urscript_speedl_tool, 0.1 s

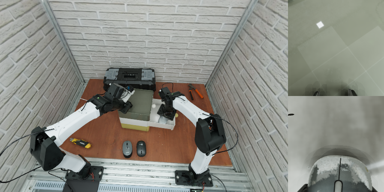R 149 749 449, -3 99 15, 90 9 -44, 55. L -86 636 462, 41 75 52, 79 0 -61, 31. Camera 859, 1 77 64, 100 -1 0

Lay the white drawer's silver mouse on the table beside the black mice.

speedl(in_tool([-0.118, 0.004, -0.148, 0.10, 0.32, 0.01]), a=5) # right
rq_move(214) # right
speedl(in_tool([0.000, 0.000, 0.000, 0.00, 0.00, 0.00]), a=5) # left
rq_move(171) # left
